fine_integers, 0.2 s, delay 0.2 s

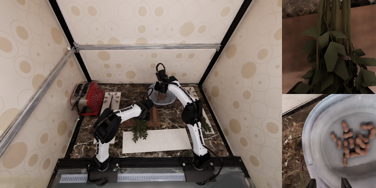R 534 -92 159, 50 9 -86, -29 -92 -27, 34. L 320 53 62, 29 -2 -96, -14 -99 -2, 74. Camera -127 67 896, 64 -1 -77, -1 -100 0
53388,-9170,15870,-28121,5294,-7301,3378,31993,5270,6180,30962,-2139,4592,7355

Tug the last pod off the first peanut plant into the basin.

53364,-9181,15856,-28136,5295,-7283,3468,32177,4536,3288,30799,-1446,5263,6312
